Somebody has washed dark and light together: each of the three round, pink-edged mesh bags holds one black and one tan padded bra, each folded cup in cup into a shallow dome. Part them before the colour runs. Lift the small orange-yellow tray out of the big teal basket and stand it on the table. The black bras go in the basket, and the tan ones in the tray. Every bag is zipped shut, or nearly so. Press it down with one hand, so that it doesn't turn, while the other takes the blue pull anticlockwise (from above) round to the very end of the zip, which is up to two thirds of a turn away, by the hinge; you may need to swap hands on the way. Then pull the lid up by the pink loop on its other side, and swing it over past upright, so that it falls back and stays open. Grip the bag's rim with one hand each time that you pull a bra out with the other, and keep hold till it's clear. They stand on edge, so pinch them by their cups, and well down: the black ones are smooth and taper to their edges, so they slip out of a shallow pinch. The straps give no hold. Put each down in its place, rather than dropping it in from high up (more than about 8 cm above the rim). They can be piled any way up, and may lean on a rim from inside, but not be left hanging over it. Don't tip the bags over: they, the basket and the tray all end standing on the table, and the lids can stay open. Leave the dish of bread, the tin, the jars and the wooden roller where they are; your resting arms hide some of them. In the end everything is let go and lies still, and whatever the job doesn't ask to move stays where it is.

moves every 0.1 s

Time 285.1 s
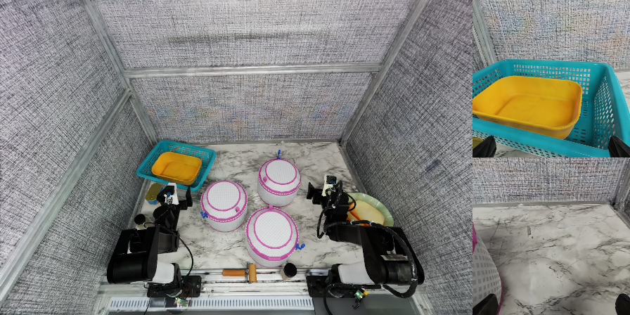C550 R591696376505527596600499495091 L429688368498505600600506501091

L496505509495497494460
L492510517490495487460
L487506531486491480460
L483503538484488476473
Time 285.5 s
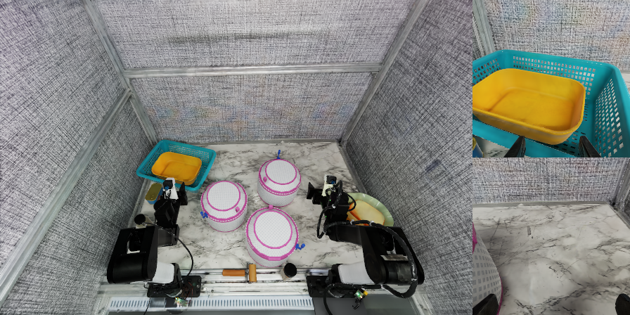C550 R591696376505527596600499495091 L427688375496512599600495505036

L480500541481484473482
L478502540478481471500
L478508534475479471500
L480516528472478471500
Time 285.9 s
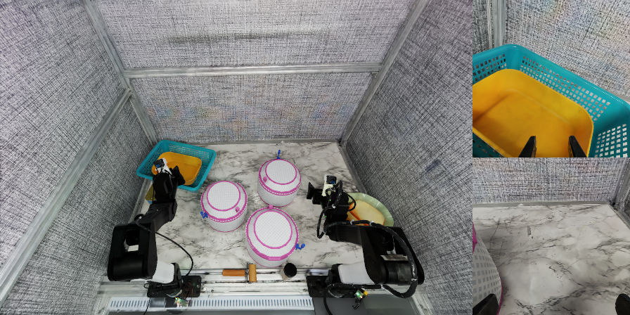C550 R591696376505527596600499495091 L421681389487524596594473520025

L482525518468476473500
L483528511467475475500
L485529502466474478500
L486530495465473480500
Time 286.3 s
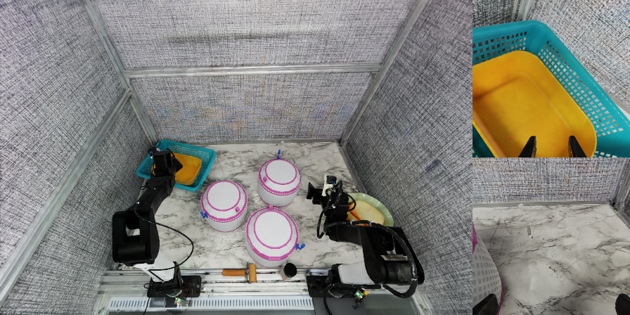C550 R591696376505527596600499495091 L415682399477554581575458550025

L487532487464472483500
L488532481463471485500
L489533474463471489500
L489532470463471492500
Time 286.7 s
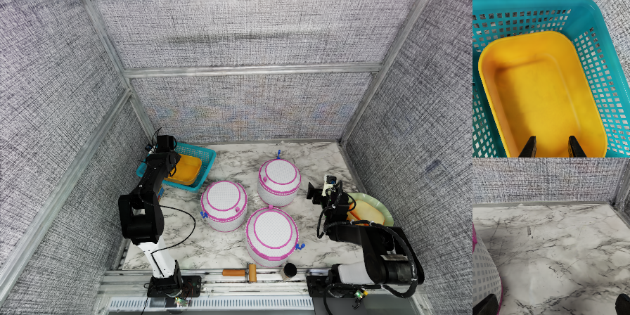C550 R591696376505527596600499495091 L411686402470578555552465578025

L491531468466474496500
L492528468468476498500
L493524472473481501500
L494519478478484502500
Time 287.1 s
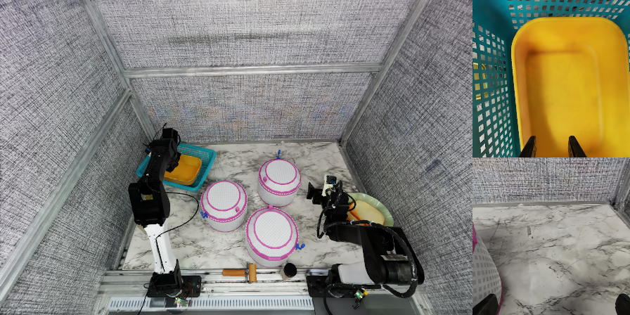C550 R591696376505527596600499495091 L409693400467590528533483593025

L495513480484489503500
L497508481488493503500
L498505483491496503500
L498503488494498503500
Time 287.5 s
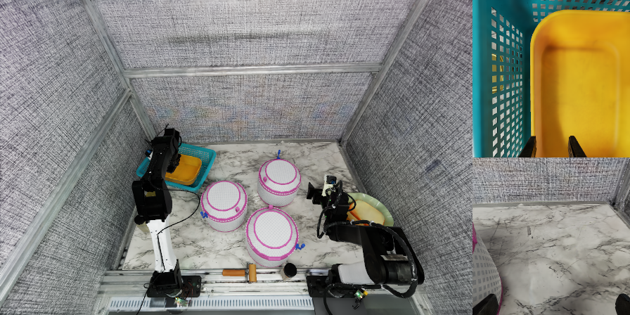C550 R591696376505527596600499495091 L409695397466592519526490596025

L498503491495499503500
L498503492495499504500
L498503494496499503500
L498502496497500502500
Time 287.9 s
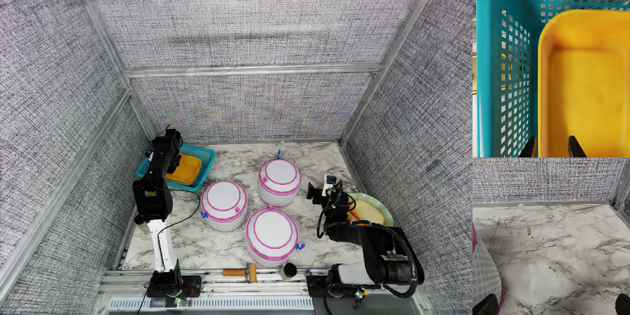C550 R591696376505527596600499495091 L409695395463592515526494596025

L498502498
hold
hold
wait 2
L498509504502500500500
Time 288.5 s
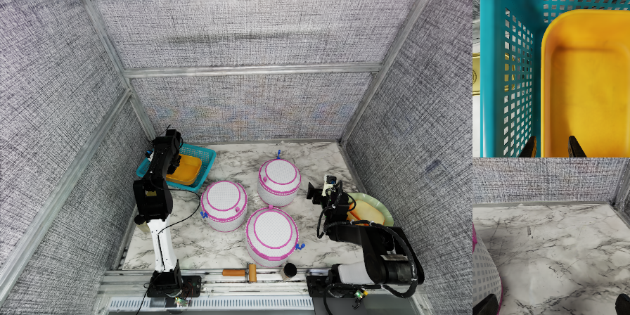C550 R591696376505527596600499495091 L409695395463592515526495597025

L496518508504501500500
L495531506503501500500
L495537504
L495530504503501500500
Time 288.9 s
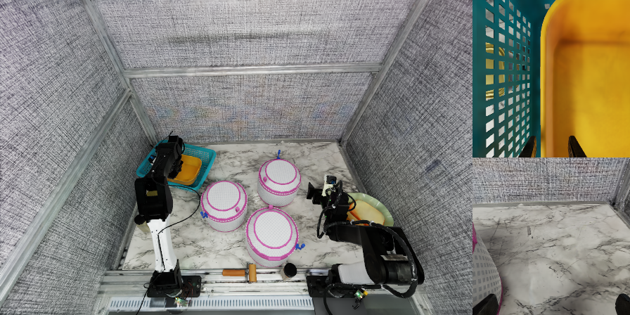C550 R591696376505527596600499495091 L409706394463592513527497596025

L495523504503501500500
L495512505503500500500
L495507503
L496505501501500500487
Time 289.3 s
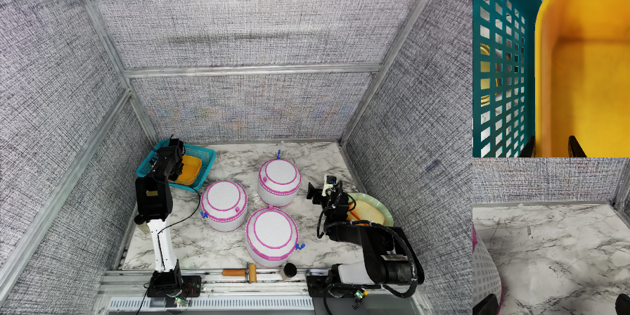C550 R591696376505527596600499495091 L408710395463592515527495596021

L496505499500500500487
L496505498500500500493
L497505498
L497505498
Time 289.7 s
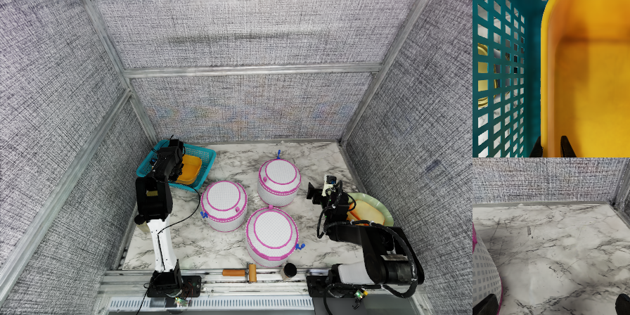C550 R591696376505527596600499495091 L408711395462592515527495596012

L497502499
L498499500500500499488
L499498500500500499488
L501497500
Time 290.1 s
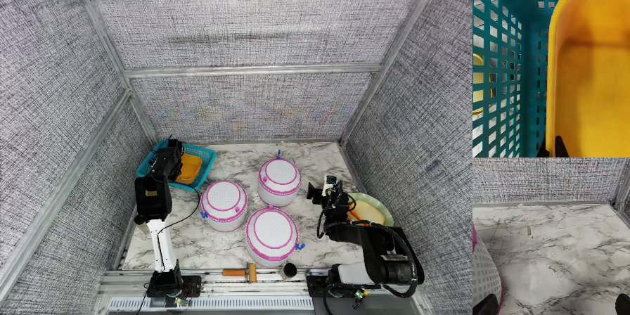C550 R591696376505527596600499495091 L407711396462591517526493596003

L502497496
L502497496
L502498496
L503498496
